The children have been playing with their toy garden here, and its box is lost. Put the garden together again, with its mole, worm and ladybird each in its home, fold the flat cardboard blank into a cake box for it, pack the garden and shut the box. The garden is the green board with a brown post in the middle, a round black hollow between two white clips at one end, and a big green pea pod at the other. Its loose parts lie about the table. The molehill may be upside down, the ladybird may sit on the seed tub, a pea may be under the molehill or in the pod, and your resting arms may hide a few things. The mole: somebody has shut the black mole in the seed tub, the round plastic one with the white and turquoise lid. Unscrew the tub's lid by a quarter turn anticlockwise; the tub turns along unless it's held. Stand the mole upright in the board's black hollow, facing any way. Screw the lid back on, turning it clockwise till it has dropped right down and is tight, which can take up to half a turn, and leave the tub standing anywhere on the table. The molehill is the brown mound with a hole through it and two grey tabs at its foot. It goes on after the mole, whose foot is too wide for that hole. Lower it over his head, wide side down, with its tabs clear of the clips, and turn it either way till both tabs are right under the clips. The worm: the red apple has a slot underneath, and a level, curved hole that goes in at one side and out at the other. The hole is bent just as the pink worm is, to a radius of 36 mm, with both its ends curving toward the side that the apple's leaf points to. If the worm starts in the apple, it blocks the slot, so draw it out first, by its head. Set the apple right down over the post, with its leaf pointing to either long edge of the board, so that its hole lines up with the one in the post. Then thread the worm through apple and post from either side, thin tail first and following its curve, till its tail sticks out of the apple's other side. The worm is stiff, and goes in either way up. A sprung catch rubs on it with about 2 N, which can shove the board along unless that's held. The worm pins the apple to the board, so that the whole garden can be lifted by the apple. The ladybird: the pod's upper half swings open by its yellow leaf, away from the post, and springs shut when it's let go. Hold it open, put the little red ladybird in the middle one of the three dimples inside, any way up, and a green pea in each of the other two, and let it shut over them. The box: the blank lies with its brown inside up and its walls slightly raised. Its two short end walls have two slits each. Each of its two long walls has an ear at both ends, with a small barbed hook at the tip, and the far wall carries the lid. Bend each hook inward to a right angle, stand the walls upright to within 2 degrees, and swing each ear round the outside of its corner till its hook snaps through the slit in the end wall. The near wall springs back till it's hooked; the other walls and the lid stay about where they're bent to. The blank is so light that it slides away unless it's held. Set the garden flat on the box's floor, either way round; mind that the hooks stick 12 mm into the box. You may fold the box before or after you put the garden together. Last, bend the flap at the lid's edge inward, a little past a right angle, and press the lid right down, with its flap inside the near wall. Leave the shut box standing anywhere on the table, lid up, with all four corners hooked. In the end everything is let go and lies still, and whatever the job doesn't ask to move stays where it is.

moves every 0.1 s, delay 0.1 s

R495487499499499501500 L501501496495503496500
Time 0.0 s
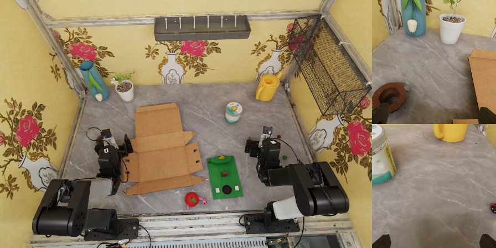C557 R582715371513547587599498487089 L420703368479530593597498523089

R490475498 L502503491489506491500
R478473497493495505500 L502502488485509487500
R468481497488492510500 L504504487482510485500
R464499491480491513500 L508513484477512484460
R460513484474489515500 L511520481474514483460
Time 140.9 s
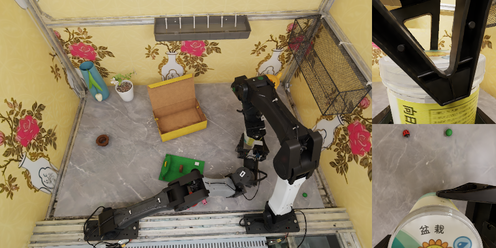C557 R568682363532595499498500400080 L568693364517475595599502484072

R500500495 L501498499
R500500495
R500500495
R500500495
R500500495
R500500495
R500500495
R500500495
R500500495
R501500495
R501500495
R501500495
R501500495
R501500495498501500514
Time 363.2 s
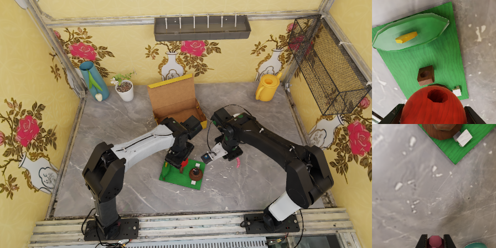C557 R537704345494600504450494586015 L493707341505600503555495584057

R502503497495502495490 L494517494496499507490
R502503497495502495490 L494520493496499507490
R502503497496502495490 L493521493496499507490
R501503498496502495490 L493521492495499507490
R501502497496502496490 L493518493496499507490
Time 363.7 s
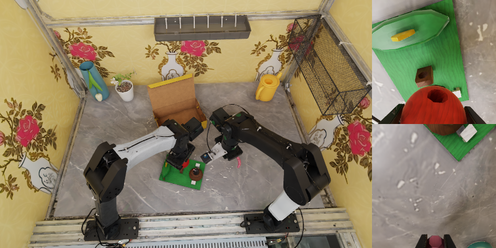C557 R538705345498600502452497588015 L495709341505600503554495584057

R500502497496501497490 L492516493496499507490
R500501497497501497490 L491514493495499507490
R500501497497501498490 L491513493495499507490
R500501497497501498490 L490512493495499507490
R500501498497500498490 L490512493495499507490
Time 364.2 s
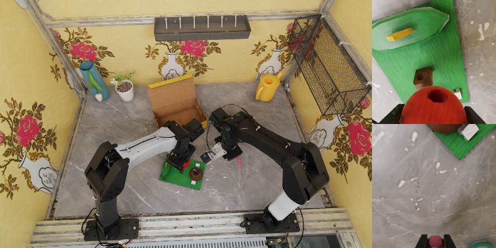C557 R538705345499600501453499588015 L495710341505600503554495584057

R499501498 L491510494496499507490
L492506494497499505490
L494502496498499503490
L497499498
L498499498
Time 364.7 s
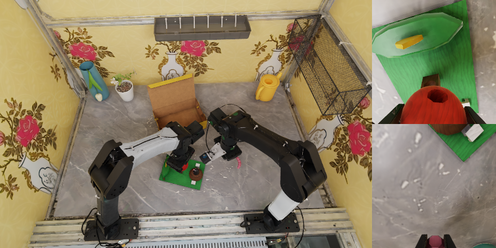C557 R538705345500600499453501588015 L493713339500600499553501585057

hold
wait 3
L501500499500502500490
L502501497500504500490
L502501497500504500490
L501501498500503500490
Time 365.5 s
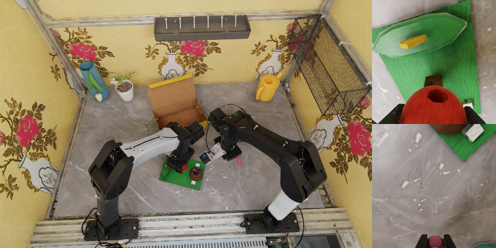C557 R538705345501600499453501588015 L493713338499600499554502584057

hold
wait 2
L500504501
L501507501
L501510501
L503512502
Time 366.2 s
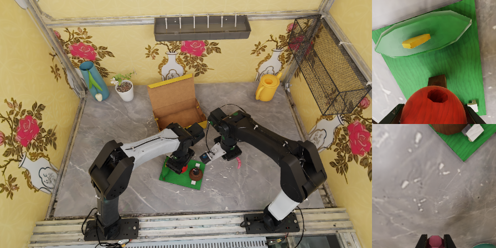C557 R538705345501600499453501588015 L492714337498600498555503583057

L503515503
L504519503
L503522503
L503522503
L503524503
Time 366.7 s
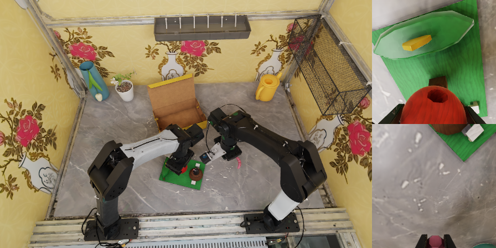C557 R538705345501600499453501588015 L492715337499600499555501583057

L503527503
L503530503
L503533503
L503535503
L503535503
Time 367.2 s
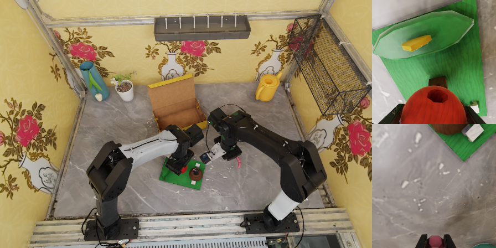C557 R538705345501600499453501588015 L492715337500600500555500583057

L503535503
L503535503
L503535503
L503535503
L503535503
L503535503
L503535503
L503535503
L503535503
L503535503
L503535503
L503535503
L500500500500500500490
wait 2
L501502501
L503498503
L505494504499501501490
L505494504
L504494504
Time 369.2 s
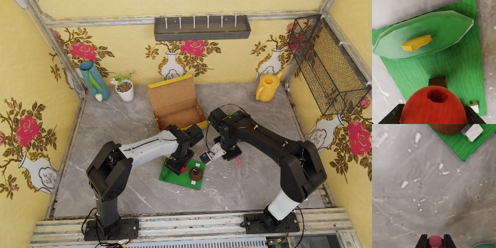C557 R538705345500600499453501588015 L493715337500600499555501583057

L502496502
L501497501
L502497502
L503497502
L503497502
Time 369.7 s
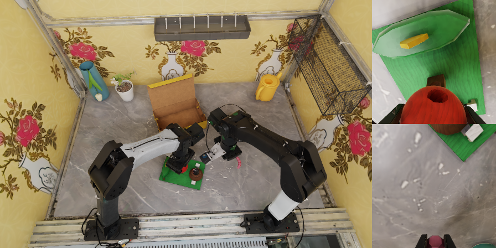C557 R538705345500600499453501588015 L493714338499600499556501583057

L502499502
L500500500
hold
hold
hold
hold
L499500499
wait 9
